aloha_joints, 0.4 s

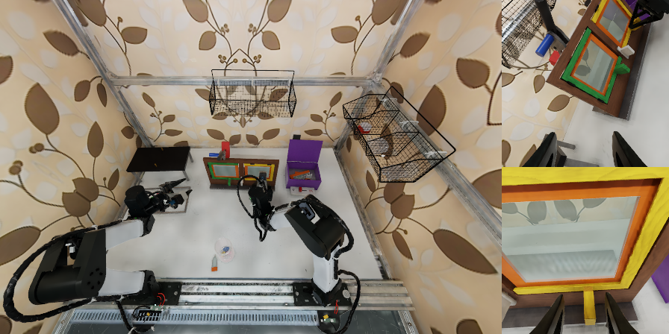R joints 39 113 46 45 41 15, 430 -100 85, 96 -6 -27, -7 -100 -2, 38. L joints 7 84 26 44 51 64, 361 220 162, 70 -69 -16, -51 -34 -79, 51. Camera -55 -54 801, 63 0 -78, 0 -100 0
[0.130, 1.467, 0.454, 0.762, 0.887, 1.114, 0.52, 0.678, 1.965, 0.811, 0.790, 0.713, 0.257, 0.39]

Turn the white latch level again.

[0.184, 1.410, 0.468, 0.557, 0.869, 1.096, 0.53, 0.663, 1.992, 0.797, 0.819, 0.680, 0.235, 0.39]
